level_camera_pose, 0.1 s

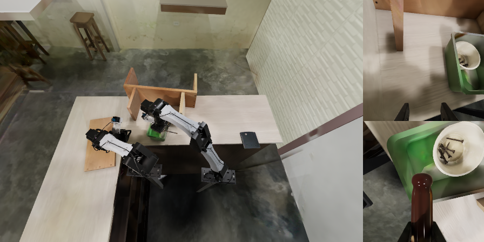R -109 834 395, -4 100 -1, 46 3 89, 22. L -312 838 384, 28 66 70, 96 -20 -19, 37. Camera 1317, 2 88 48, 100 -2 0
R473709349496600499546503589022 L422710346528566570596480481037

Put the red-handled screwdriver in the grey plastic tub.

R471709350494600503543500590000 L422710346528566570596480481038
